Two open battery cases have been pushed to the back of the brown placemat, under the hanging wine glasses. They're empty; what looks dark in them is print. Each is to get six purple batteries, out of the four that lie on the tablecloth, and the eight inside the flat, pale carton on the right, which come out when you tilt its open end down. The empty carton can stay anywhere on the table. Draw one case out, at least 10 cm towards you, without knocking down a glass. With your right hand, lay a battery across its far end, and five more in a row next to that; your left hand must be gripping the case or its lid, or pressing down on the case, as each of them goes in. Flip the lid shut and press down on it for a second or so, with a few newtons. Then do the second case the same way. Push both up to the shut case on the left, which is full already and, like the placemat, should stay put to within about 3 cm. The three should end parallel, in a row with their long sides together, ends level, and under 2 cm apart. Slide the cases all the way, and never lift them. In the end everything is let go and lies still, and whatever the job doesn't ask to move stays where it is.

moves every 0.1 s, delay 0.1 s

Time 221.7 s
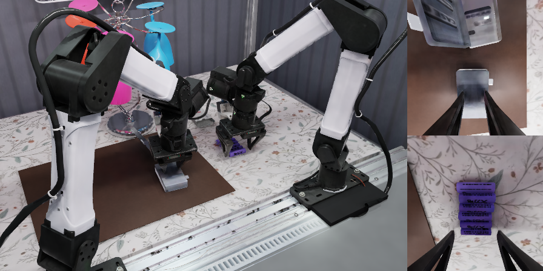C532 R521653475492598516590500543070 L479649451490595530593498536033

L496515491
L496515491
L496515491
L496515491
L496515491
L496515491
L496515491
L496515491
L496515491
L496515491
L496515491
L496515491
L496515491
L496515491
L496515491
L496515491
L496515491
L496515491
L496506494
L497497498
L497496498498500501540
L498496498498500501540
L498497498499500501525
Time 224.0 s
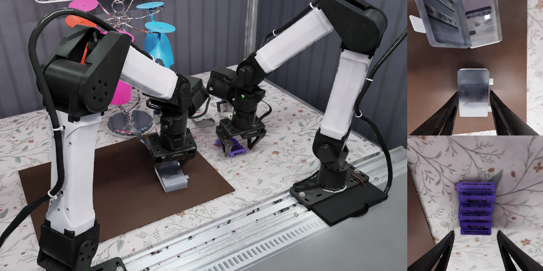C532 R521653475492598516590500543070 L478648451490595529593499536072

L499498499
hold
L499500500
L499504500
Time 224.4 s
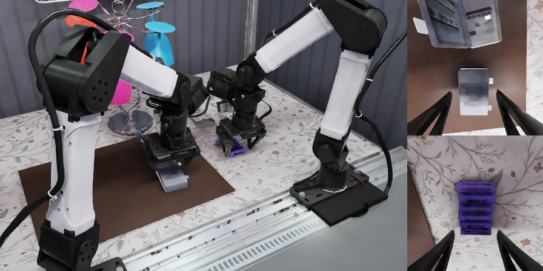C532 R521653475492598516590500543070 L478648451489595529593499536075

L499508500
L499512500
L499516499
L498514498
L497511496
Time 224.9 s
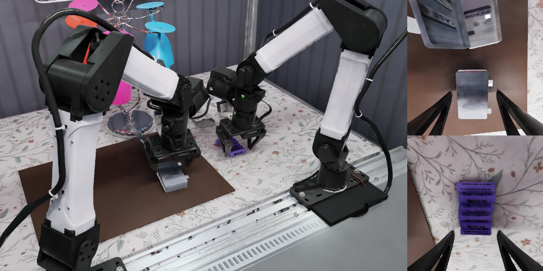C532 R521653475492598516590500543070 L479650452489595529593499536075

L497507496
L497506496
L497506496499499501495
L497506496499499501495
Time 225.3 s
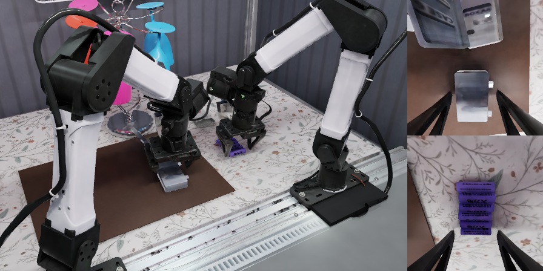C532 R521653475492598516590500543070 L479651452490595529593499536074

L497505497500499500494
L498504497500499500494
L499502499500500500494
L500498502501499500494
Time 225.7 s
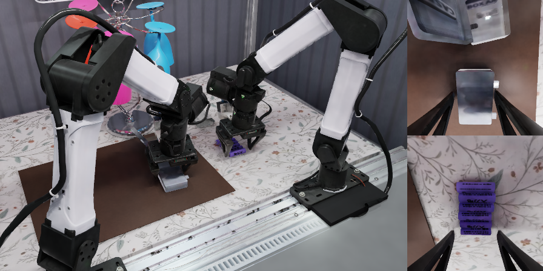C532 R521653475492598516590500543070 L478653450489595528593500536065

L500498502501500500494
L500498502501500500494
L500498501500500500494
L500498501500500500494
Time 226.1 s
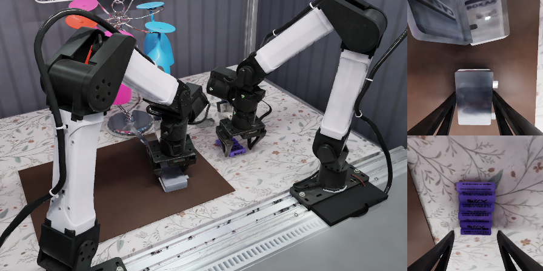C532 R521653475492598516590500543070 L478653451489595528593500536058

L500498501500500500494
L500498501500500500495
L500498501500500500507
L500500501
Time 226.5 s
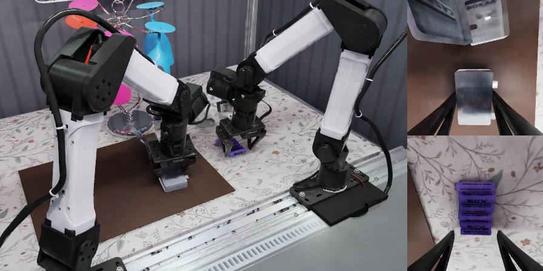C532 R521653475492598516590500543070 L478653451489595528593500536058

L500501501
L490501492
L479501482501502500500
L469501472501504500500
L464501467500507501500
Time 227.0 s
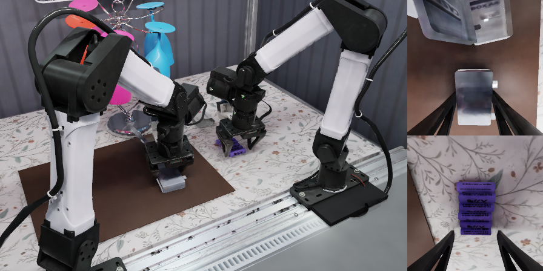C532 R521653475492598516590500543070 L473653447490595530593498536058

L466501466499508501500
L469501467499509500500
L471501468498508500500
L472501469498508500500
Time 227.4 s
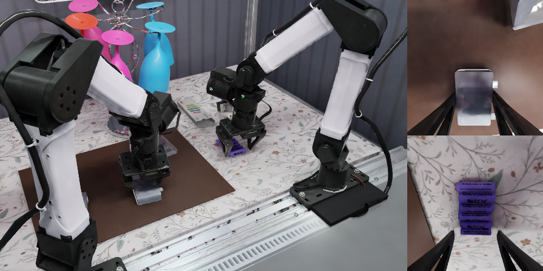C532 R521653475492598516590500543070 L461653437490595529594500533058

L475501472499508499500
L477501474499508499500
L478500478500505499500
L478500480500503499500
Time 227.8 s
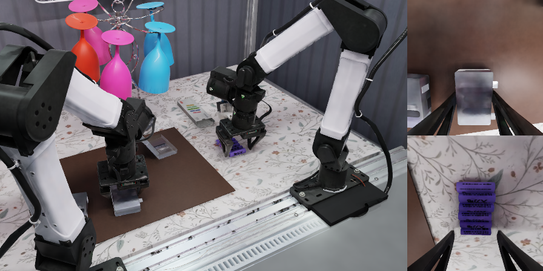C532 R521653475492598516590500543070 L451653429491595529595500530058

L487501486
L495501491500504500500
L502502496500504500500
L503502497500504499500
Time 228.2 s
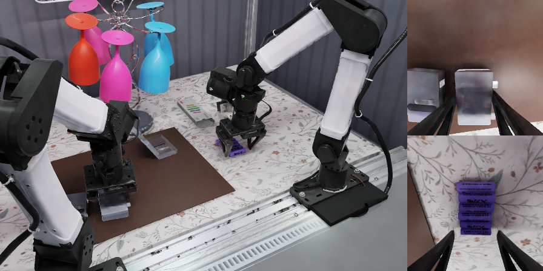C532 R521653475492598516590500543070 L447652426491595529595500531058

L503502497500503499500
L503502497500503499500
L503501498
L503500499
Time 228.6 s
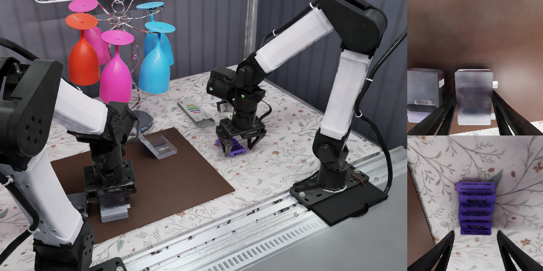C532 R521653475492598516590500543070 L447653425491595529596500529058

hold
hold
hold
hold
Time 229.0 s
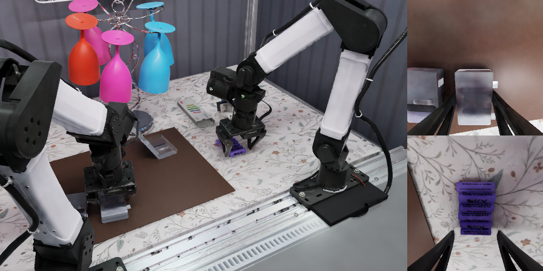C532 R521653475492598516590500543070 L448653425492595529596500528058

L497500500500501500500
L494500499500503500500
L493500498500504500500
L491500497500504500500
L493500498500503501500
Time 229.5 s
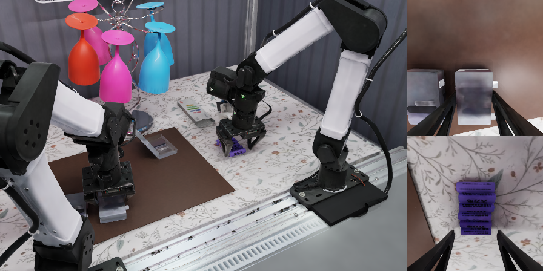C532 R521653475492598516590500543070 L447653425494595529597499525058

L495500499
L497500500
L497500500
L497500500500500500514
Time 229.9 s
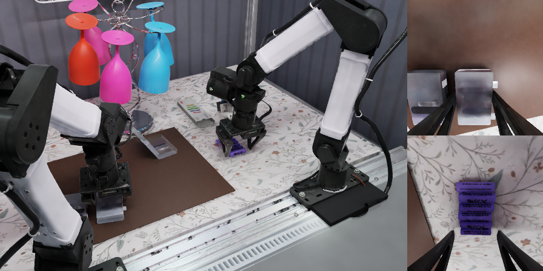C532 R521653475492598516590500543070 L446653424494595529597499523058

L497500500500499500506
L498500500
hold
hold
